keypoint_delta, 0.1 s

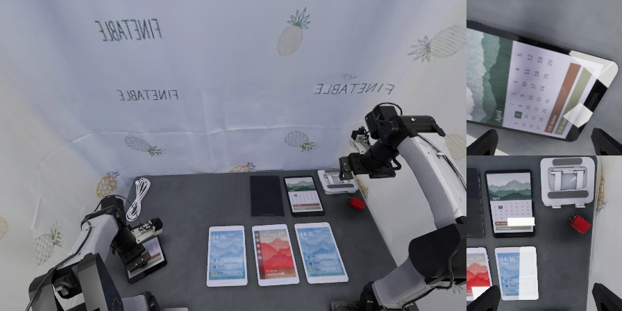R 367 564 415, 0 98 22, 100 0 3, 91. L -346 755 253, -1 100 1, 68 2 -73, 91. Camera 812, -2 74 67, 100 3 0

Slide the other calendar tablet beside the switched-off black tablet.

R500500500496500501505500500 L434506475487496478519502514
